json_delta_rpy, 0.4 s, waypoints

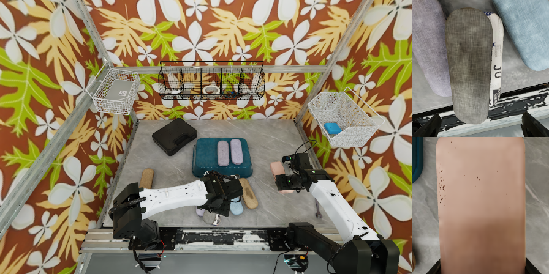R 226 -301 100, 35 -1 -94, 5 -100 2, 67. L 112 35 113, 11 -4 -99, -25 -97 1, 81. Camera -117 63 864, 64 1 -77, 0 -100 -1

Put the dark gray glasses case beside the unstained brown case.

{"right": {"position": {"x": 11.4, "y": 4.5, "z": 6.8}, "rotation": {"roll": 1.9, "pitch": -3.0, "yaw": 0.5}, "grip": 0.55}, "left": {"position": {"x": -4.6, "y": 7.3, "z": -0.7}, "rotation": {"roll": 0.8, "pitch": 0.8, "yaw": 0.0}, "grip": 0.88}}
